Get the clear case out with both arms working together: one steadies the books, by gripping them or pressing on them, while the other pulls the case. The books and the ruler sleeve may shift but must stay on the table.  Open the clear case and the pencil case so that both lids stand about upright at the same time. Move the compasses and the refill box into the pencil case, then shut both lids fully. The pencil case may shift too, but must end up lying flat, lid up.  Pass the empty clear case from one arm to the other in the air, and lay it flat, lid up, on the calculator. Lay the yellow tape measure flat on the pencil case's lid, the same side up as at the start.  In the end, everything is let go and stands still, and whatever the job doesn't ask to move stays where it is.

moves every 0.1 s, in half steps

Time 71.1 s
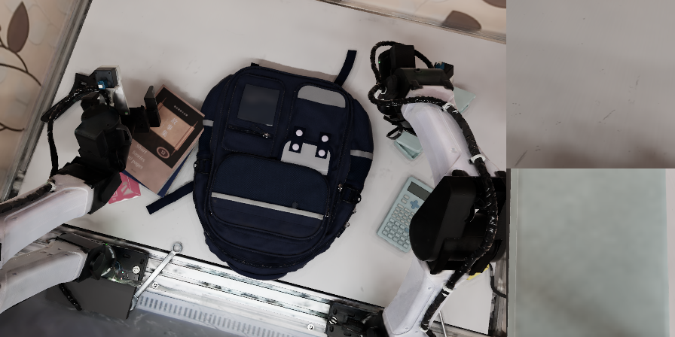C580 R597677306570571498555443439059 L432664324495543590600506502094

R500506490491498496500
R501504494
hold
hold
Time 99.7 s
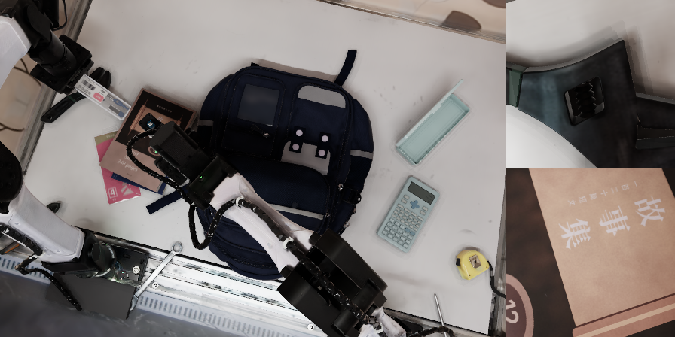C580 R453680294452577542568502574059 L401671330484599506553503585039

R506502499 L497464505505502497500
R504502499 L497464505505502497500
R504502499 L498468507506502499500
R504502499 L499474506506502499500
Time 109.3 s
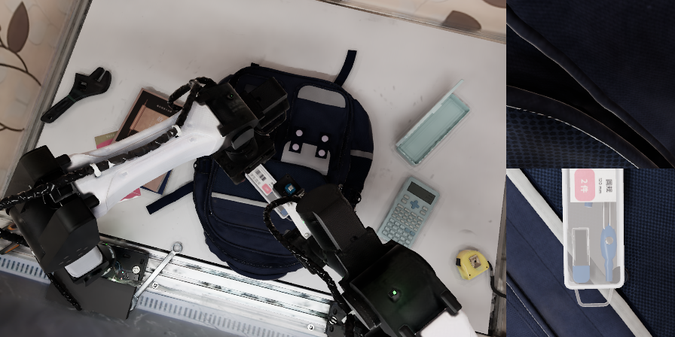C580 R520646253477593528577500564059 L499669280518596479577500564052

L497500497
L497500497
L497500497
L487474505
L475448516
L468430522
L465424527507512496500
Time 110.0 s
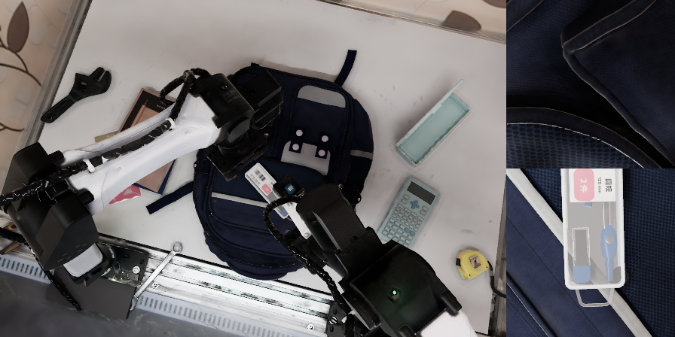C580 R520646253477593528577500564059 L493667282511597479576506565053

L469426526518528489500
L461436518526540487500
L457432519531544482500
L451434520533546482500
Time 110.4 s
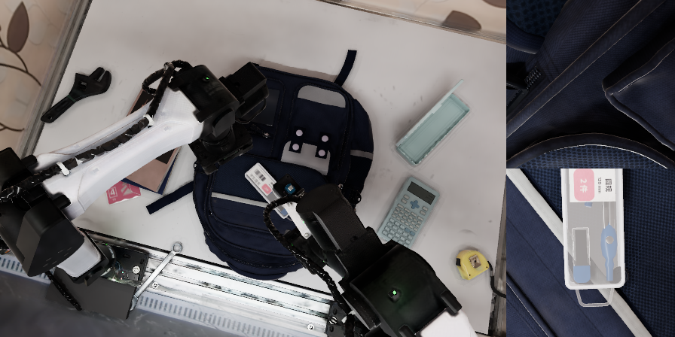C580 R520646253477593528577500564059 L484663284505599485586504551053

L453438526535548481500
R495508505 L456444529535550481500
R489516513498500499500 L460448530536550481500
R480528526493500496500 L463446534540552480500
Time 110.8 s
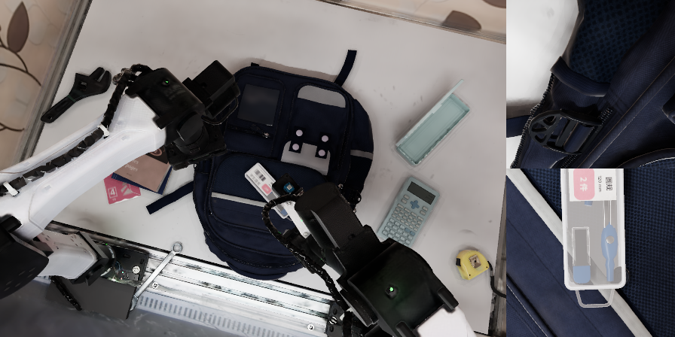C580 R520648253478594526577500564059 L472661286502600494595500531053

R470538538492500494500 L465446535542552479500
R462536548494500493500 L466446539542552479500
R460530553497500497500 L467448541542552479500
R460528555497500497500 L467448543542552479500
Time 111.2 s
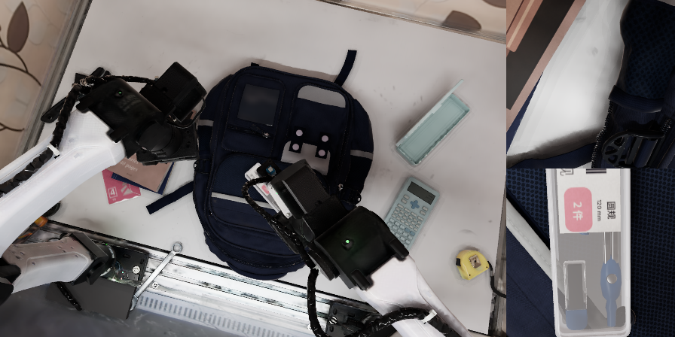C580 R516656259484597519577500564059 L461658288502600506600497509053

R460530553497500497500 L469448543544554479500
R462534548495500497500 L471446542545554481500
R463536544495500497500 L472444544547556480500
R475534531 L472444546547556482500
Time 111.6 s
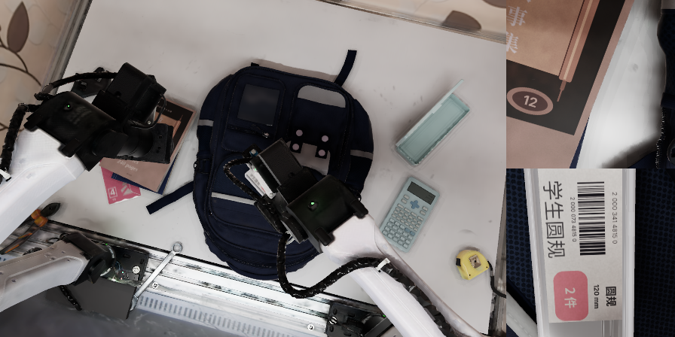C580 R511663265488598514577500564059 L450656290506598516599496487053

R482532521 L472444546549556482500
R490518511 L478444545549556480500
R493512506 L488444544547552480500
R498514499 L500444543542548479500
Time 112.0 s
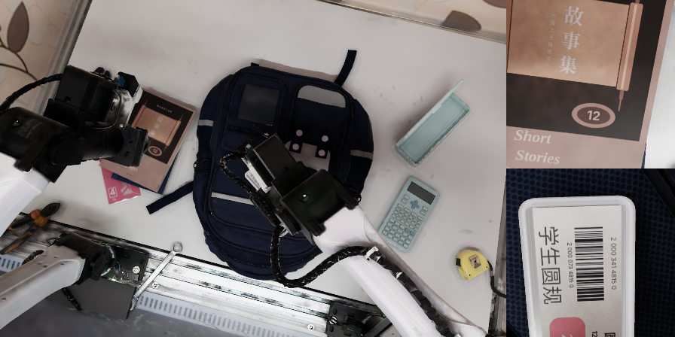C580 R509664268487598516577500564059 L440655292510596526595499468053

R501514496 L518446539536538481500
R501514496 L520448538536534479500
R502514493 L519448536534530479500
R501514496 L515446537536526479500
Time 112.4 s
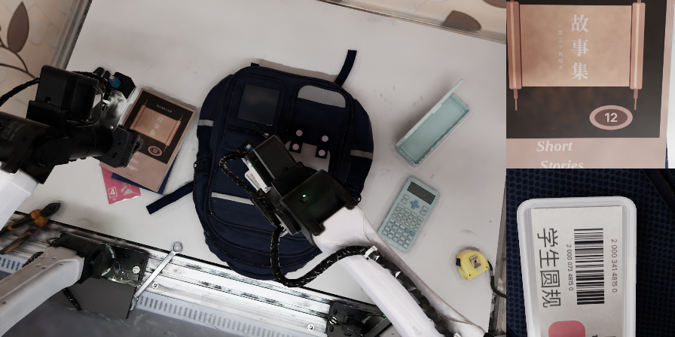C580 R509665267487598516577500564059 L437654293514595528590500456053

R501510496 L517444537536524479500
R500504498 L517444537536524479500
L517444537536524481500
L517444537535522481500
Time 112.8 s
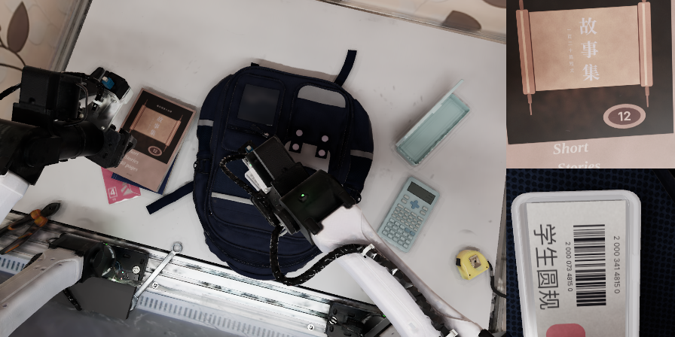C580 R510666267487598515577500564059 L435654294517594530587500451053

L523446536535518481500
L527446535532514480500
L531448534530512480500
L529446534530510480500
